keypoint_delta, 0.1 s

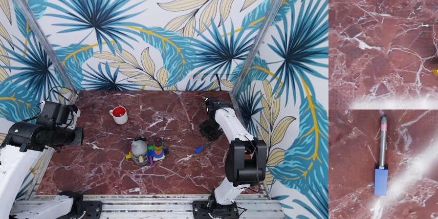R 227 759 414, -1 100 1, 63 1 -78, 34. L -333 601 331, 3 89 46, 100 -3 0, 16. Camera 883, 1 78 62, 100 -1 0

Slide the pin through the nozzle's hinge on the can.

R501540505488500499490501489 L500495505487497508496495507
